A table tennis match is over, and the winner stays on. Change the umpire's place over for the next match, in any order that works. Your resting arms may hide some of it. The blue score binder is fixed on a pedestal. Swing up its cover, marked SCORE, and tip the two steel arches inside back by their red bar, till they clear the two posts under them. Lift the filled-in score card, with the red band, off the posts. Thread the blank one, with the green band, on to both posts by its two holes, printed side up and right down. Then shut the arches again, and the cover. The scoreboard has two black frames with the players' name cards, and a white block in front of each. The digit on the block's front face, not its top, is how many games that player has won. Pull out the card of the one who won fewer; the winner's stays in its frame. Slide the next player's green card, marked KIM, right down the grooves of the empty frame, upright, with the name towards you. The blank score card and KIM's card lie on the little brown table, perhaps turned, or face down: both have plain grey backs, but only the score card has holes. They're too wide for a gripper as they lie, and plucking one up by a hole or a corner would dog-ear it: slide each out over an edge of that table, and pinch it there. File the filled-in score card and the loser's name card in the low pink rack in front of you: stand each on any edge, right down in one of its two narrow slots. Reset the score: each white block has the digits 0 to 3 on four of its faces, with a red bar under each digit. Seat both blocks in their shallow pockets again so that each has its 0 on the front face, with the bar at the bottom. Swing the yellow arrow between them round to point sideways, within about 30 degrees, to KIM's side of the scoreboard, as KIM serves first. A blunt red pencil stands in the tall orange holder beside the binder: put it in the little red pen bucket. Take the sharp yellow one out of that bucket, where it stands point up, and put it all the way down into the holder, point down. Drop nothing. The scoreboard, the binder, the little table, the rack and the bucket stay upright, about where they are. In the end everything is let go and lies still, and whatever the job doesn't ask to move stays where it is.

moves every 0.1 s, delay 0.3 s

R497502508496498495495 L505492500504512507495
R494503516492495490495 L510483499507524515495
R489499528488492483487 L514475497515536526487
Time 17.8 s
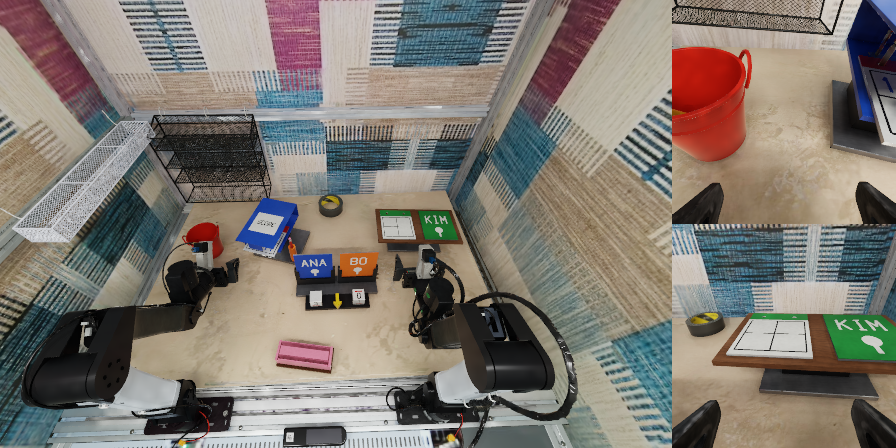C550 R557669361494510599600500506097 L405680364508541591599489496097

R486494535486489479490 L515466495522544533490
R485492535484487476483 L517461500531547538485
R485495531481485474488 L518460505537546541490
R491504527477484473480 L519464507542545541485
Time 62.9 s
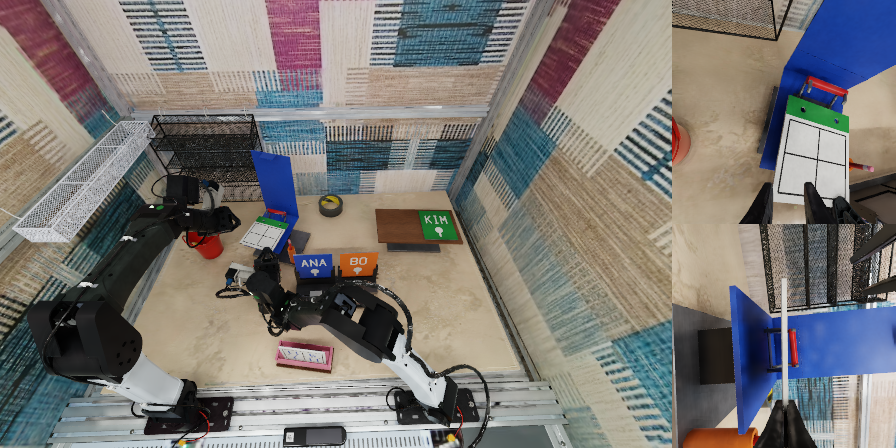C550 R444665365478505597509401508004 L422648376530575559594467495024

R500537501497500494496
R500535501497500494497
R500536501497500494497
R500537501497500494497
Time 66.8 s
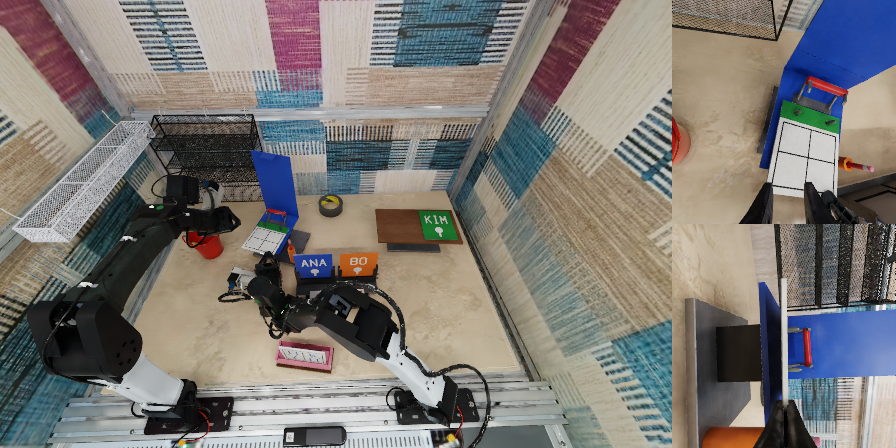C550 R444671365478506597506401508004 L422648376530575559594467495024

R500498500500500500506 L530513527478454473500
R500498500 L533516529477447470505
R500497500 L533517529478443470505
R500496500 L533519526480444472500
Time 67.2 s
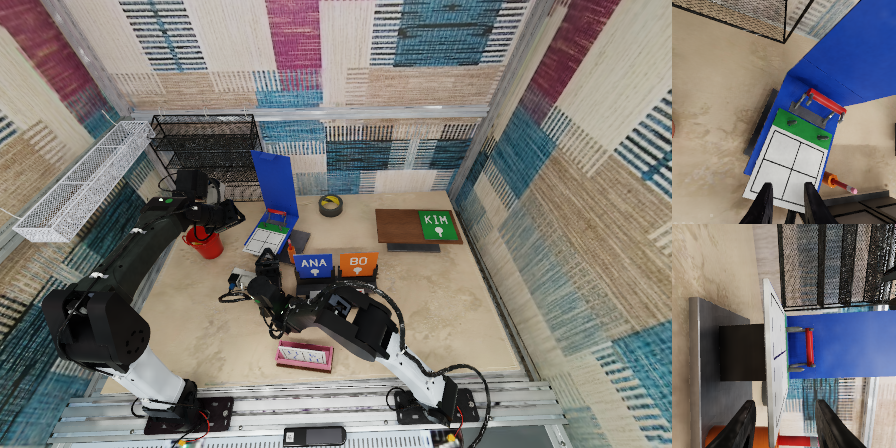C550 R444672364478507597505401509047 L428649382527578557586453523024

R500496500 L535521524483447474500
R503494488 L527524523488461481500
R505494476501500503500 L519528522493473487500
R504487470495496501500 L508528517495484494500
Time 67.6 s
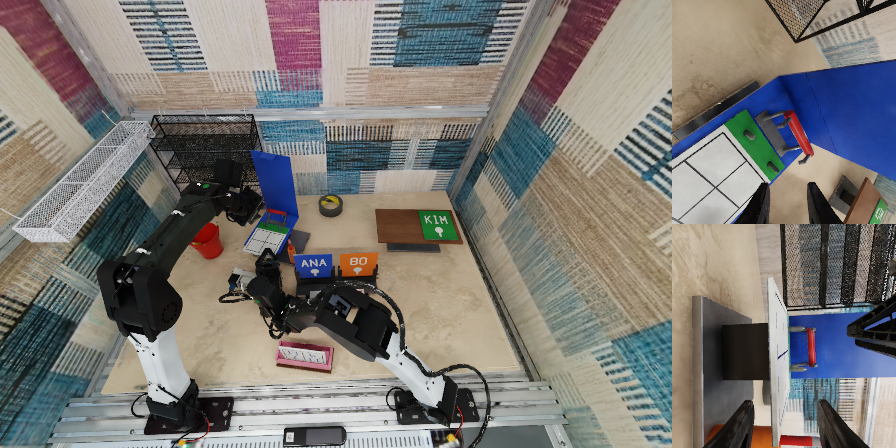C550 R444672364478508597505401509047 L442652393522581555548442566028

R498469467489491501500 L502526515497490498500
R500436481485491506500 L501515510500494500500
R505422492483491508500 L500506506501496500500
R515428494480493507500 L497501503501497501500
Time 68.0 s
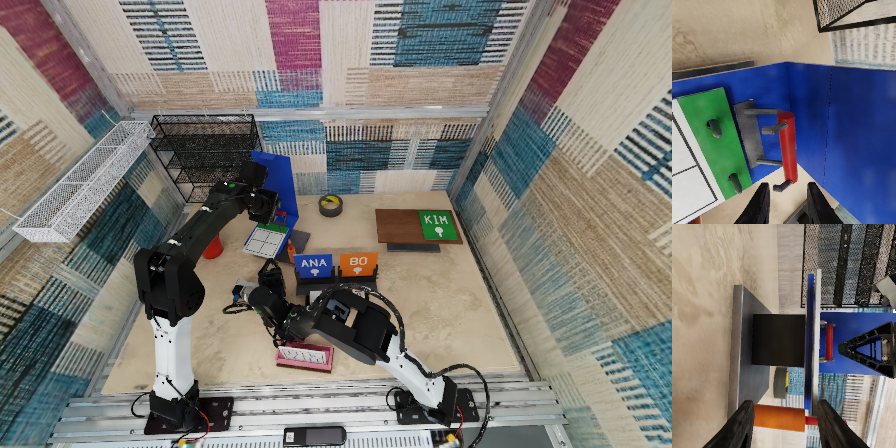C550 R446679358477514596499401514047 L448660398520583553528444578028

R524441493477493505500 L493501502
R536457489473494501500 L494502501
R542465485470494500500 L494502501
R548471486467494499500 L495502500
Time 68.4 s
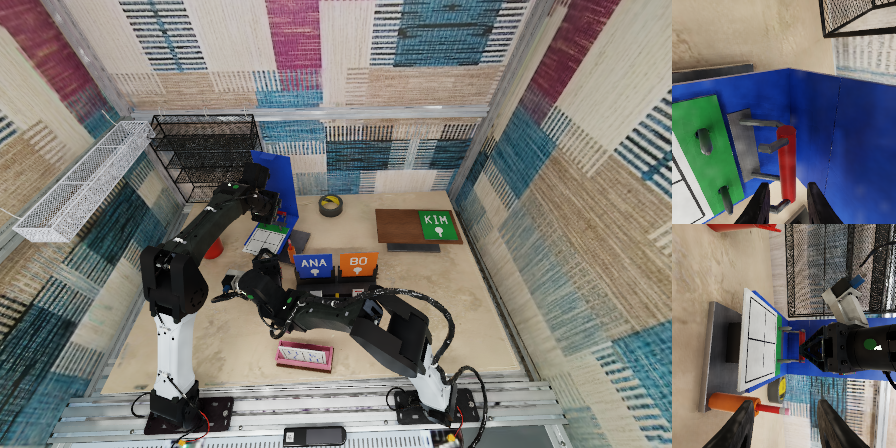C550 R448655354468529590505405532047 L448662400519582554524443578028

R553474487464493498500 L497502500
R557488495458491498500 L498502500
R558501499452489499500 L498502500
R561503495449485504500 L498502500
